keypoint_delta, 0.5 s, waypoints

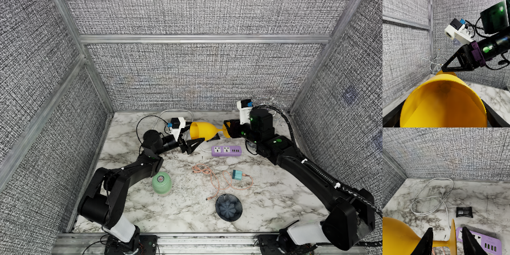R 160 604 528, -45 42 79, 89 31 34, 37. L 21 603 477, 92 -13 36, 36 -2 -93, 84. Camera 893, 0 77 64, 100 0 0

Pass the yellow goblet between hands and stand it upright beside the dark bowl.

R540476473507497506500491503 L497492487500514507502510497
